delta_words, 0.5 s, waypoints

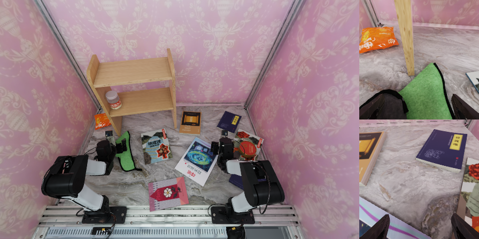R 246 828 493, 11 55 82, 99 -2 -12, 78. L -387 818 508, -8 42 91, 100 -2 9, 91. Camera 885, 0 77 64, 100 0 0

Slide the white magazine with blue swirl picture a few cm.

R left 3 down 11 away 4 tipnear 23 cw 4 tipleft 5 close 34 L right 92 down 13 near 31 tipnear 21 cw 12 tipright 5 close 27
